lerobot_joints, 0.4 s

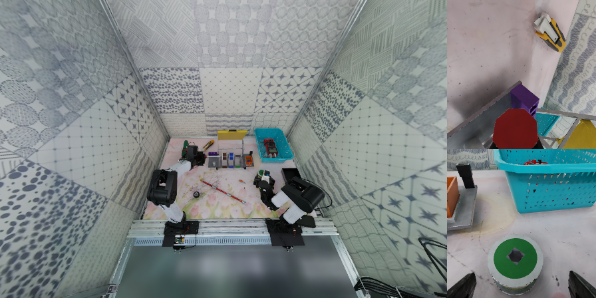R joints 35 95 8 61 44 17, 305 -239 50, 92 -22 -34, -21 -98 5, 87. L joints -9 99 59 -2 13 -96, 453 199 101, 66 -33 -67, 71 1 70, 18. Camera -113 57 887, 63 -1 -77, -1 -100 0
{"right_j1.pos": 34.7, "right_j2.pos": 95.1, "right_j3.pos": 7.9, "right_j4.pos": 60.6, "right_j5.pos": 44.1, "right_j6.pos": 16.8, "right_grip.pos": 94, "left_j1.pos": -8.9, "left_j2.pos": 98.8, "left_j3.pos": 59.3, "left_j4.pos": -2.4, "left_j5.pos": 12.6, "left_j6.pos": -95.9, "left_grip.pos": 19}

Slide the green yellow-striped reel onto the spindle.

{"right_j1.pos": 29.9, "right_j2.pos": 110.7, "right_j3.pos": 11.4, "right_j4.pos": 78.2, "right_j5.pos": 39.1, "right_j6.pos": 13.9, "right_grip.pos": 95, "left_j1.pos": -8.9, "left_j2.pos": 98.8, "left_j3.pos": 59.3, "left_j4.pos": -2.4, "left_j5.pos": 12.6, "left_j6.pos": -95.9, "left_grip.pos": 4}
